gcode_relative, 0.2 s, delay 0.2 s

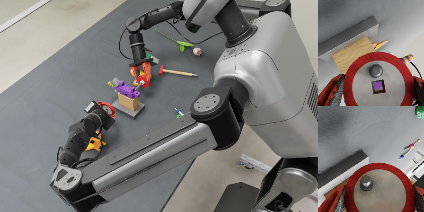R 427 -96 97, -53 53 -67, -77 3 64, 60. L 448 119 108, 28 -81 -51, 85 -3 52, 60. Camera -115 694 983, 34 -58 -74, -86 -50 0

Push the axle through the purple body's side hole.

T1 G91 G1 X6.3 Y4.2 Z4.4 A-1.0 B0.1 C0.2 S18.9
T2 G91 G1 X-0.3 Y-1.0 Z0.2 A-0.2 B0.1 C0.4 S18.8
